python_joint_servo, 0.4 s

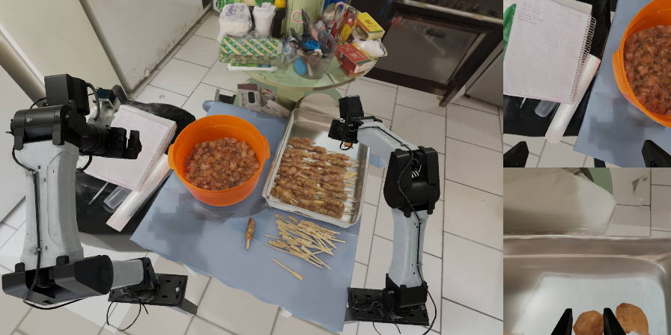R joints 12 133 105 -28 12 21, 574 -254 54, 58 -10 -81, -21 -98 -4, 27. L joints 14 76 97 -83 5 12, 276 390 307, 48 3 -88, 1 -100 -3, 95. Camera -105 41 853, 53 3 -85, 7 -100 1
right.servo_j([0.205, 2.315, 1.829, -0.483, 0.217, 0.363])
right.gripper.move(0.027)
left.servo_j([0.247, 1.333, 1.701, -1.443, 0.094, 0.214])
left.gripper.move(0.095)

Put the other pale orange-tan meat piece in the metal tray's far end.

right.servo_j([0.194, 2.400, 1.951, -0.594, 0.252, 0.378])
right.gripper.move(0.022)
